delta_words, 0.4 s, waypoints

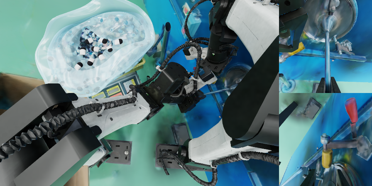R 248 458 223, 25 95 -19, 66 -2 75, 30. L 196 455 141, 90 42 9, 22 -27 -94, 8. Camera 1071, -3 95 32, 100 4 0

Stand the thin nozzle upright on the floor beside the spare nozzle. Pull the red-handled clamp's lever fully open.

R right 14 down 22 near 4 ccw 3 open 5 L close 8
